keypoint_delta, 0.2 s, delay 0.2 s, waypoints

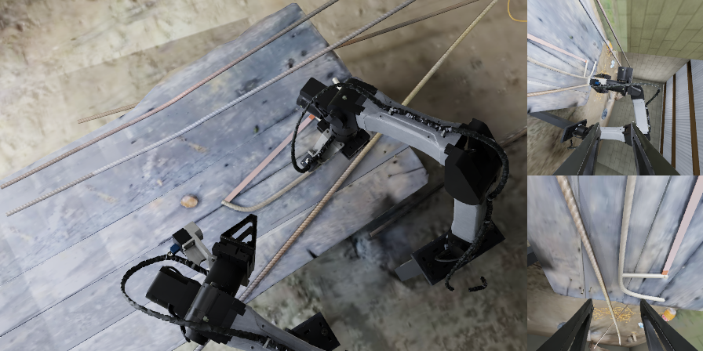R 180 1148 425, 11 99 8, -68 1 74, 60. L -20 934 185, 40 30 87, 3 -95 31, 40. Camera 1253, 0 96 29, 100 0 0

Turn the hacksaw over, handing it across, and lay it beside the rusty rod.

R503496498508498495501502501 L501500500500504499500495502
